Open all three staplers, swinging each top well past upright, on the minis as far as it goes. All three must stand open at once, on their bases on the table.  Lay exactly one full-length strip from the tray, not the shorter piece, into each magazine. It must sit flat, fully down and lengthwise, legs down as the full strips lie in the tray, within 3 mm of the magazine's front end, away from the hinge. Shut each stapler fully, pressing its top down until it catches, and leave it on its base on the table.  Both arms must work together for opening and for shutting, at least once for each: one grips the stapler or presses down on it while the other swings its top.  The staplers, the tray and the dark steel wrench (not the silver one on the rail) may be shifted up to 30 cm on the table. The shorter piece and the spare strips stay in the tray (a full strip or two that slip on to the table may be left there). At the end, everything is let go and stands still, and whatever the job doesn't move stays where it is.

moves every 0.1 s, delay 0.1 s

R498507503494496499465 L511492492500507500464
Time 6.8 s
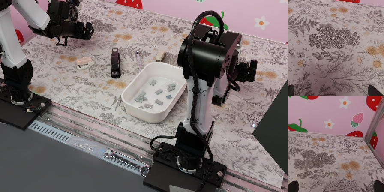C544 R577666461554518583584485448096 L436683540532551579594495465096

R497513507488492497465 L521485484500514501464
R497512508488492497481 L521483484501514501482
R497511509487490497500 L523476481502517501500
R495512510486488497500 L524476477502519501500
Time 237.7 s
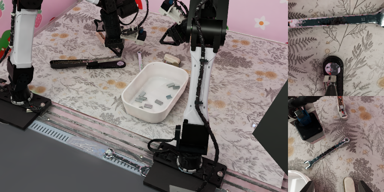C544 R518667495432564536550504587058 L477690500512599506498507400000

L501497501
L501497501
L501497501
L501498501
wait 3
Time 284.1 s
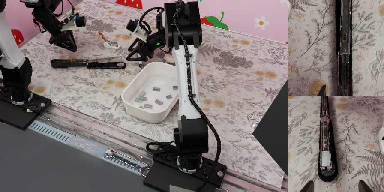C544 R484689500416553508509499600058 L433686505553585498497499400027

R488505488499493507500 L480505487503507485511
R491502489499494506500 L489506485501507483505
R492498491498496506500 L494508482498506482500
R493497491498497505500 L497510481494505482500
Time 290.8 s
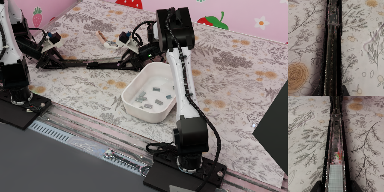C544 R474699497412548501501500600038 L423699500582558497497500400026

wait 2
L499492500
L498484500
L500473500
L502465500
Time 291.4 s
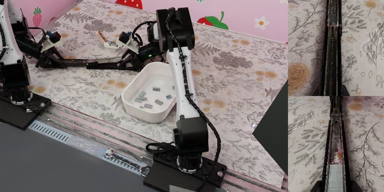C544 R474699497412547501501499600038 L423698500581558497497500400027

L507462500
L510461500
R502501499 L516463500
R501501499 L521464500498499498500
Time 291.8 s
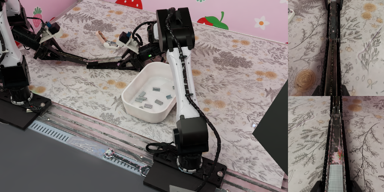C544 R474699498412547502501498600038 L424688500580560498496501400027

R501501499 L526466500497499497500
R500501498 L529468500497499496500
R499501498 L533471500497499495500
R499501499 L535474501498498494500
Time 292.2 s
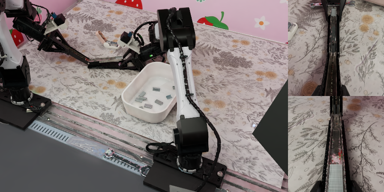C544 R476699498412547502501497600038 L430679500579562498496502400027

R498501499 L537479501498498495500
R498501499 L538483502498498495500
R498501499 L539489503498498496500
R498501499497501499490 L538495503498498497500
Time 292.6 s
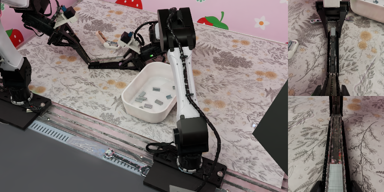C544 R476699498412547502501497600038 L441673499580560497496501400027

R498501499497501499490 L537501504498498498500
R498501499497501499490 L536506504499497499500
R498501499497501499490 L535511504
R498501499 L533515504
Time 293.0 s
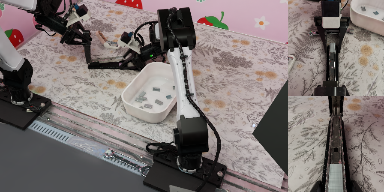C544 R476699498412547502501497600038 L453672499582558496495500400026

R498501499 L523514504
L518515503
L515516502
L514517502
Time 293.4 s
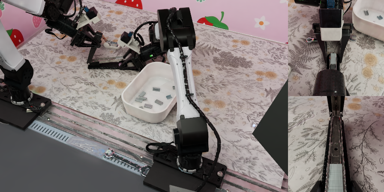C544 R476699497412547502501499600038 L461675499582557497496500400026

L512517502
L507514502
L505513501
L504514501
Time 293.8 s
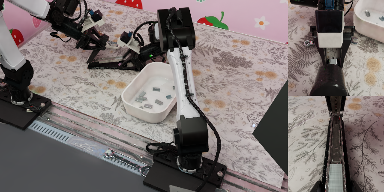C544 R475699497412547501501499600038 L464677499583556496496499400026

L505516501
L505517501
L504517501500498503500
L502515501500498503500
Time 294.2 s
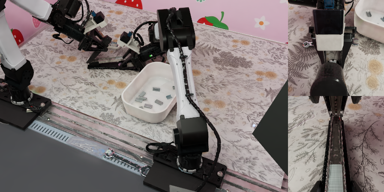C544 R475699497412547501501500600038 L466679499583555496496499400026

L500513501500498503500
L499512501500498503500
L498511501500498503500
L498510501500498503500
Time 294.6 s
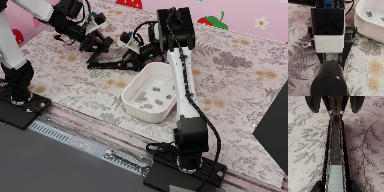C544 R475699497412547501501500600038 L467680499583555496496499400026

L498510501500498503524
L498510501500498503524
L500504504501498502513
L503494510504498499500
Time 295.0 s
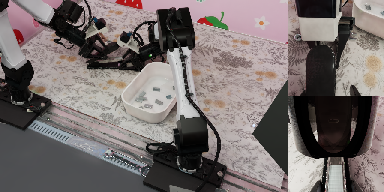C544 R475699497412547501502500600038 L466685496581559494496495400050

L504491510505499497500
L505490509505500497500
L505490508504500497500
L504491506503500497500
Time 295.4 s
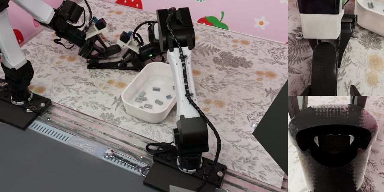C544 R475699497412547501502501600038 L466685497580559496497496400050

L503493505503500498500
L502496502
L501497500
L500497501
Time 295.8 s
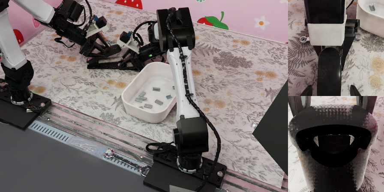C544 R475699497412547501502501600038 L467683499581558497497499400050

L500498501
L500498500
hold
hold
hold
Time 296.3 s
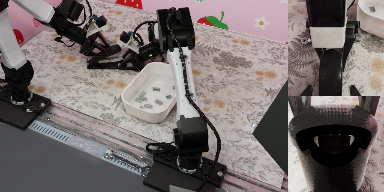C544 R475699497412547501502501600038 L467683499582558497497500400050

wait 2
R501501501501499500521 L500494500
R502501501501499500521 L500487500
R505495501502499500519 L497479497501500505500
R507489501 L494476494501499510500
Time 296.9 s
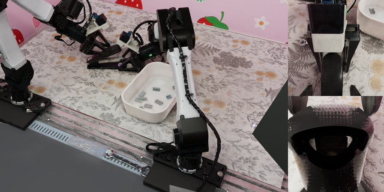C544 R475699498412548502502501600057 L467680499582557498497501400050

R515476503 L497481493500500519500
R521464505503500501500 L501490493498501525500
R519465506504500502500 L498504493496500522500
R523459516507502503500 L496514494494499523460
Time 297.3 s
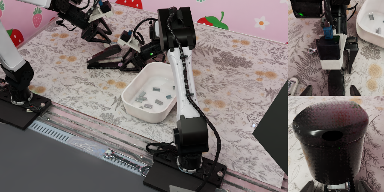C544 R478698497414551500504507600058 L471667500576565501495507400050

R524452525509504503500 L497520494493499524460
R526446531510506503500 L503514498494500524470
R528451537511509502500 L502512498496500523489
R528457540510510501500 L494517498496498524500
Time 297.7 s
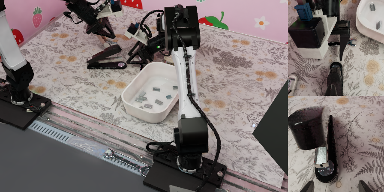C544 R485693502415553505511507599058 L474667499564577499493504400000

R525461540511510500500 L488522497495497524500
R514473545514509500500 L485524496495497524500
R505491544514508499500 L485522496496497523500
R499503545514507498500 L485520496497497521500
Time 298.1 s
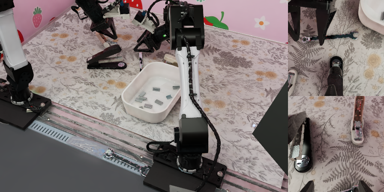C544 R492687513419556518523502597058 L475670499549587498493502400000

R501493546511511501490 L490523496497497516500
R502477545508514503490 L495527497497498512500
R500469535508510504494 L496524497497498509500
R502456528508508506500 L499525498498498507500
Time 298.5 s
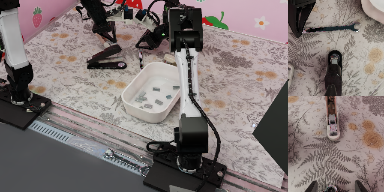C544 R494690524425559530537500593048 L474674499539592498494501400000

R504454519505507507500 L502525499498498505500
R505456512504506508500 L503529499498499504500
R506451512506504507500 L502534498498499504500
R503451511509501506500 L499535497498499505500
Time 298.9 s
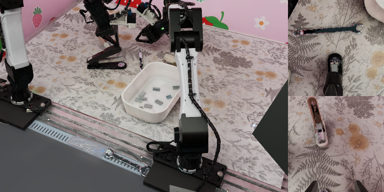C544 R495686527427559534547507588048 L476677499538593499494501400000

R503452511512499505500 L498535497498499505500
R503453510513498504500 L497533497497499506500
R503455509514497503500 L494529497497499506500
R503455509514497503500 L492524497497498506500
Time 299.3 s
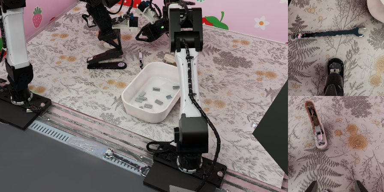C544 R495686528427559535550511586048 L478681499539592499494502400000

R503455509515496503500 L491522496497498506500
R502458508514496503500 L490521496497499506500
R501466507512496502500 L490520496497499506500
R498481503507496502500 L486509496497499506500
